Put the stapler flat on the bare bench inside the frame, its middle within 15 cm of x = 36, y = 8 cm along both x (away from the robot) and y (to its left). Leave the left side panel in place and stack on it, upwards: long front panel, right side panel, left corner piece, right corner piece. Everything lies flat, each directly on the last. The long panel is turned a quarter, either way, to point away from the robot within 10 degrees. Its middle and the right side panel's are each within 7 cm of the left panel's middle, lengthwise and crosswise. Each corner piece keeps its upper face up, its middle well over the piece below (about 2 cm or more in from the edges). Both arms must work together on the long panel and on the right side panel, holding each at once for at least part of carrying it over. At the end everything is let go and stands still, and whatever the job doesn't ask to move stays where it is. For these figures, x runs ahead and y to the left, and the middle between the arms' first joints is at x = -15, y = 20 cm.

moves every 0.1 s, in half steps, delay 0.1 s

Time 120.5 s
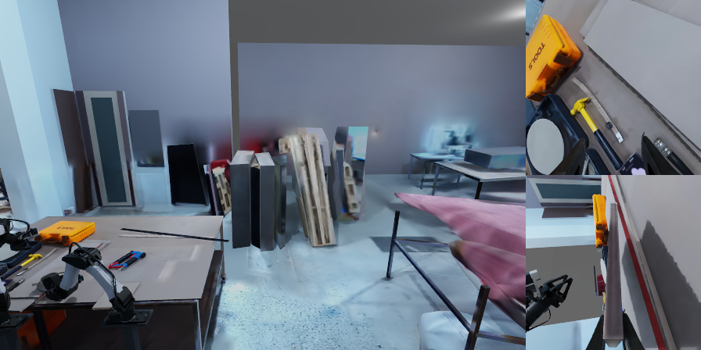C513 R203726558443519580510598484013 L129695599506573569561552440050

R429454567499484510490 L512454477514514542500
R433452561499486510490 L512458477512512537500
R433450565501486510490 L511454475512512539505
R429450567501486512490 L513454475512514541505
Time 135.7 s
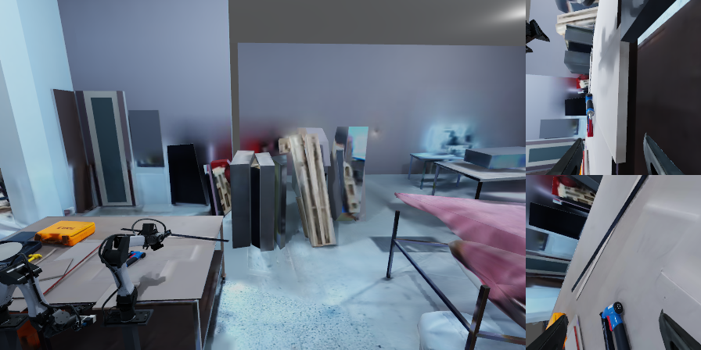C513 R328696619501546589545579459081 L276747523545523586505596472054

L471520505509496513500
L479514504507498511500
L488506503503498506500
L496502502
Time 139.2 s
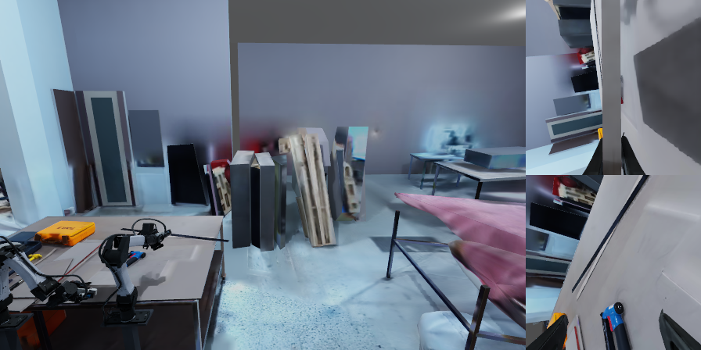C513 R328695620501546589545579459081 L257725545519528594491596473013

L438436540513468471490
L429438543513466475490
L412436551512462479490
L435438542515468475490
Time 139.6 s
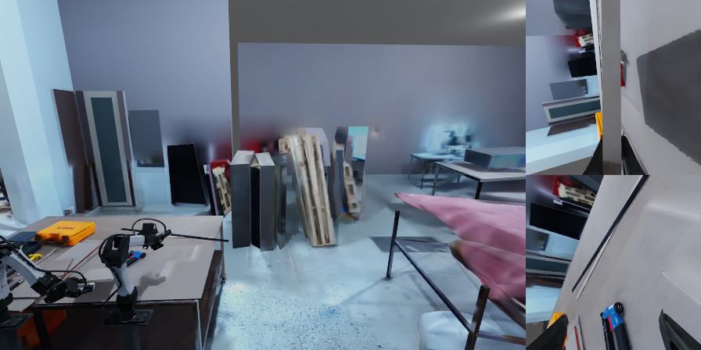C513 R328695620501546589545579459081 L247722551507529596496596472013

L438440540517468476490
L427442541516468480490
L414440549518462482490
L436440540520470480490
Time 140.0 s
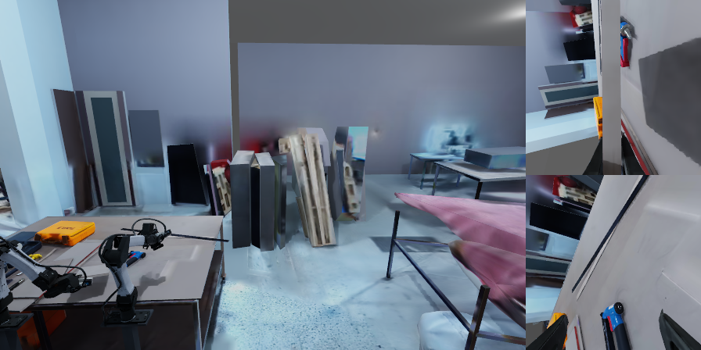C513 R328695620501546589545579459081 L237720556494529596501596471013

L436444538520470482490
L427448541520470486490
L411448547519466488490
L432450535519472490490
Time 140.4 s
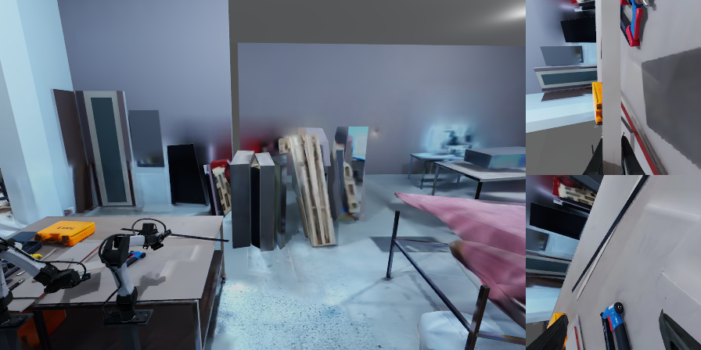C513 R328695620501546589545579459081 L227718562482528594508596473013

L434452533519474492490
L426454536519472494490
L420456538517470494490
L415460539516470498490
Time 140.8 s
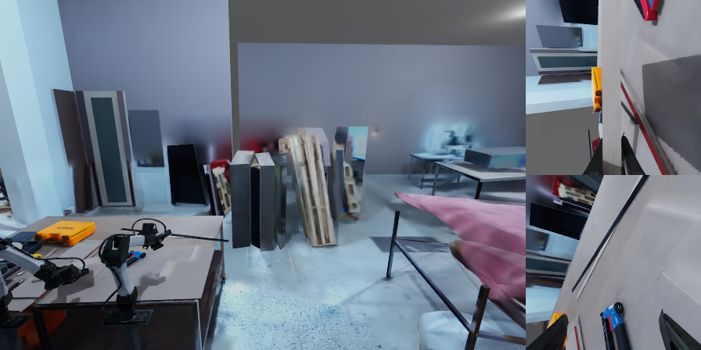C513 R328695620501546589545579459081 L217717567471527592513596476013

L415464539516470500490
L420466534514472503490
L416472531510472505490
L416474531512472503490
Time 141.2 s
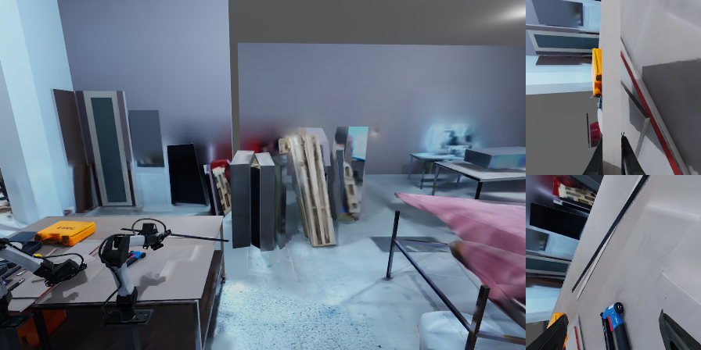C513 R328695620501546589545579459081 L205717574459526588518596480013

L421476528510474503490
L419480528507474507490
L416484529508472505490
L423484526507474507490
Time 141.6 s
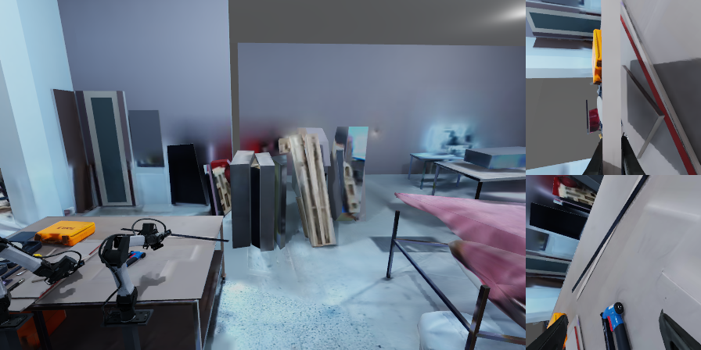C513 R328695620501546589545579459081 L193718579448524582521597485013

L421492526503474508490
L419500528501474508490
L425502524499476508490
L429510523499476508490
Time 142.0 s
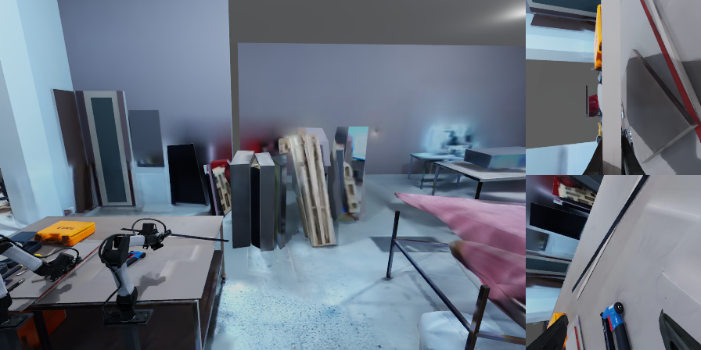C513 R328695620501546589545579459081 L181719584438523575523597490013

L433518525501478508490
L450530517501484508490
L467538505499490510490
L484532496497494510490
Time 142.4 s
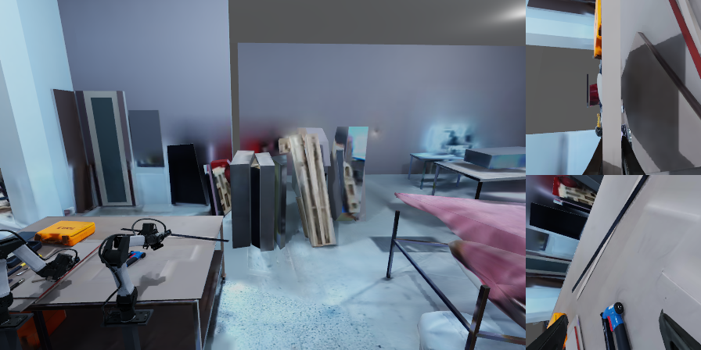C513 R328695620501546589545579459081 L173725588431521569522597493013

L486520497499494506490
L488502499502494502514
L490498497500496498508
L488496497499496492518
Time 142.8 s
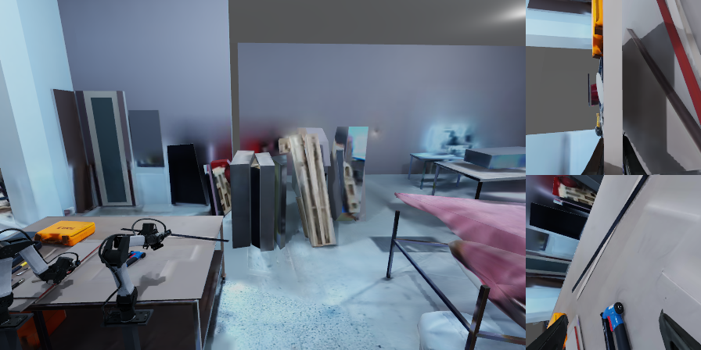C513 R328695620501546589545579459081 L173729588430520568520598491019

L488490503500496480511
L491480511507496469518
L500468522517496457512
L509474527517496454507
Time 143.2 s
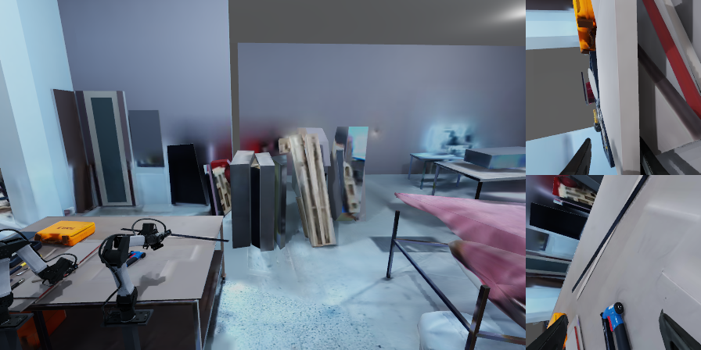C513 R328695620501546589545579459081 L170732584429530564522595480042

L511484525515496453500
L520488524517496457500
L526488523518496464500
L534484520517498472500
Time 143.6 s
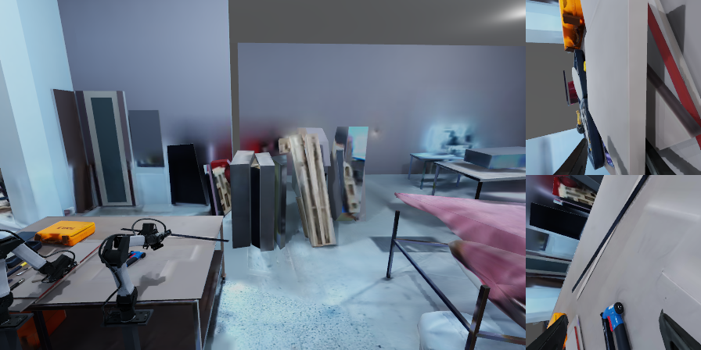C513 R328695620501546589545579459081 L170734584433541562536591479046

L541484516516500478500
L551484513514502481500
L553484512512502483500
L551478511514500485500
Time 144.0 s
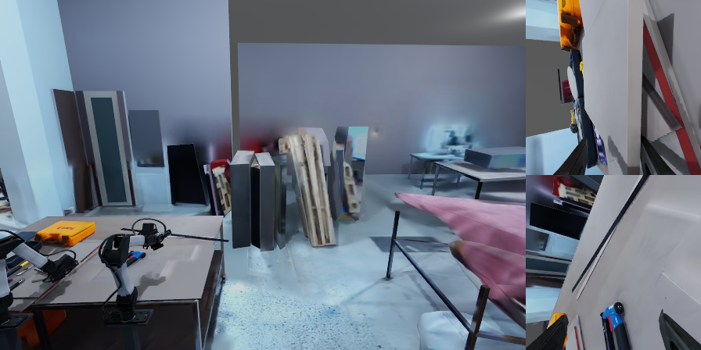C513 R328695620501546589545579459081 L174734584435543562541589480046

L547472513515496488500
L545454513515496490500
L541438510515494490500
L549412509517502490510
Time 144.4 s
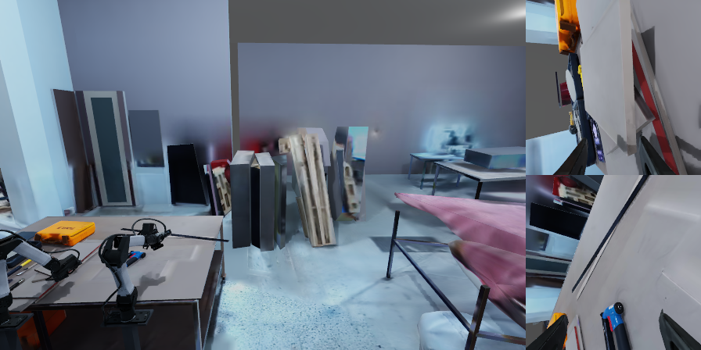C513 R328695620501546589545579459081 L181732582436545562541588478046

L559388510520508486510
L573376510522514484515
L579374510520516484510
L576396508518514486511
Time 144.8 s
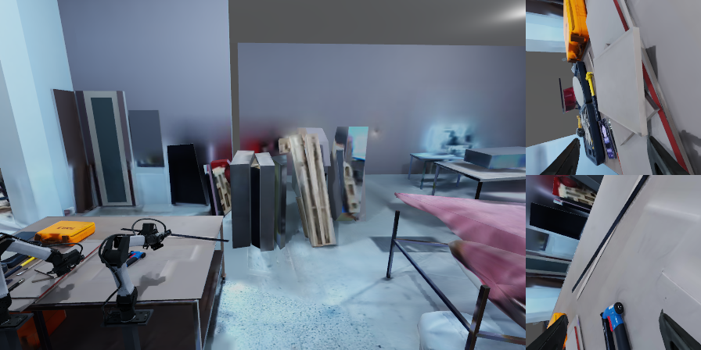C513 R328695620501546589545579459081 L190719581440545567540589476063

L568412505515512488507
L550432505513508487506
L535444508513504487500
L519458508511500489500
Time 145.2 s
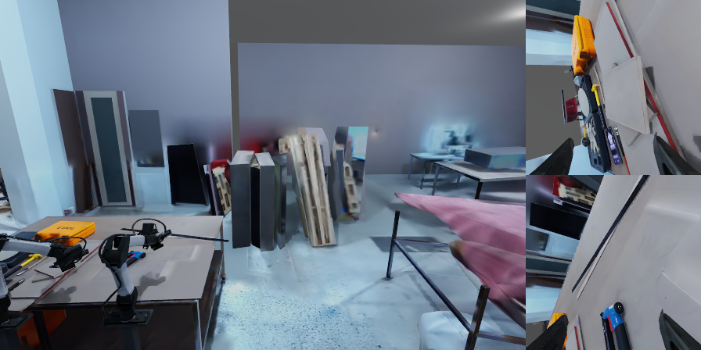C513 R328695620501546589545579459081 L200709581447545572539588474073

L511468507509500491500
L507472507509498493500
L507474507509500493500
L507474507509498493500
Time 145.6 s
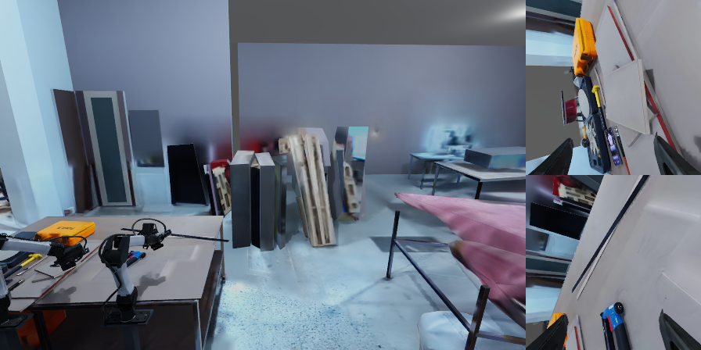C513 R328695620501546589545579459081 L201708581448544573540588475073

L507474509509500493500
L505476507509500493500
L502484504505500494500
L502486502
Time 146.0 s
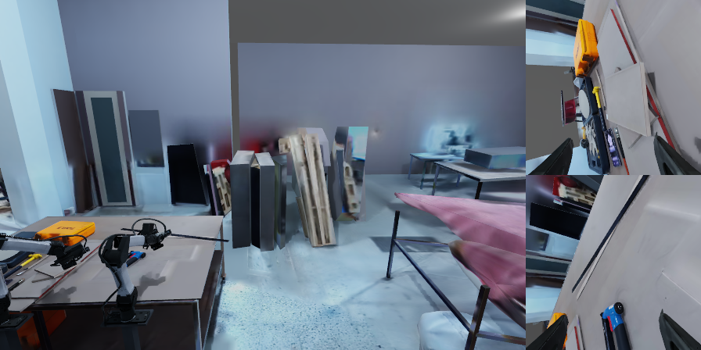C513 R328695620501546589545579459081 L202706582448544573541588477073

L502490502
hold
hold
hold
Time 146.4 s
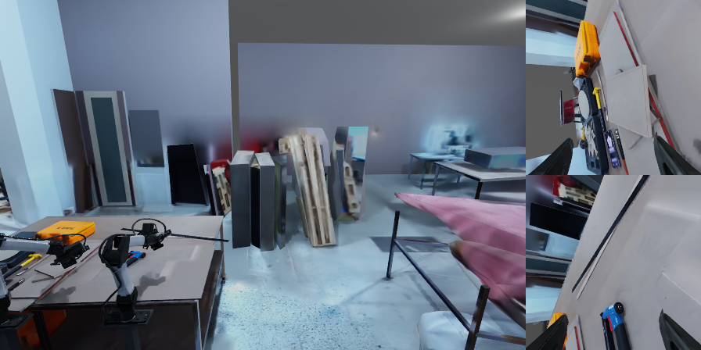C513 R328695620501546589545579459081 L202705582449543574543588478074

hold
hold
hold
hold
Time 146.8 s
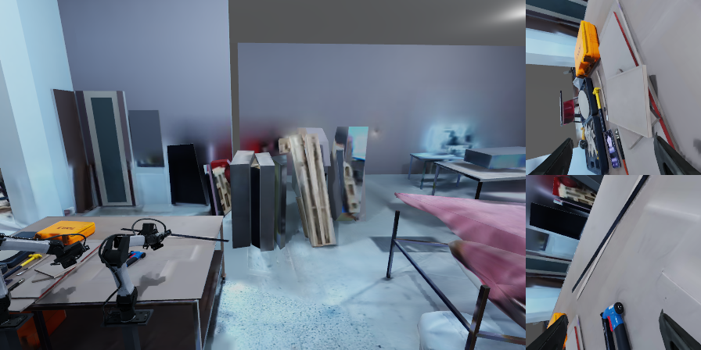C513 R328695620501546589545579459081 L202704582449543574543588478074

hold
hold
hold
hold
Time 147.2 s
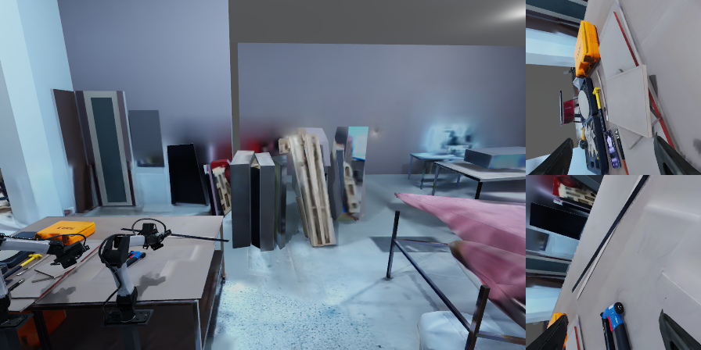C513 R328695620500546589545579459081 L202704582449543574543588478074

hold
hold
hold
hold
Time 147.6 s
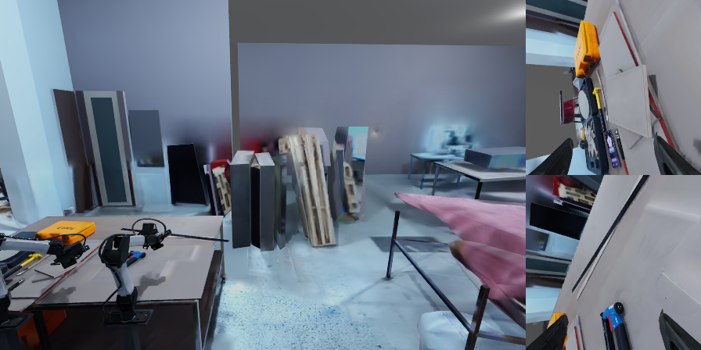C513 R328695620501546589545579459081 L202705582449543574543588478074

done
